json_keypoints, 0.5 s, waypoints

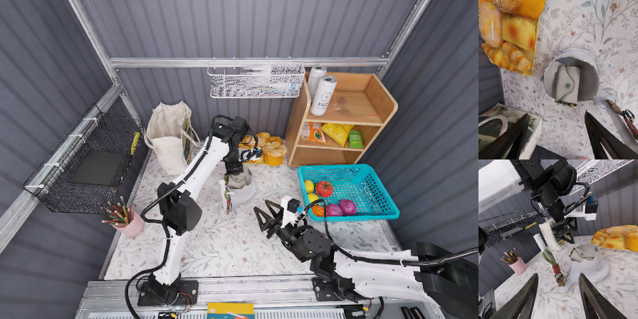R 215 -25 212, 79 61 7, 58 -71 -38, 56. L 419 69 181, 27 -8 -96, -95 -17 -26, 75. Camera -59 55 792, 64 -1 -77, -2 -100 -1
{"right": {"points": [120.6, -98.4, 204.5, 193.2, 1.9, 227.1, 237.6, -52.5, 197.8]}, "left": {"points": [386.4, 78.8, 296.4, 374.0, 60.7, 169.2, 464.3, 77.0, 193.6]}}

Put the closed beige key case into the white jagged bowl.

{"done": true}
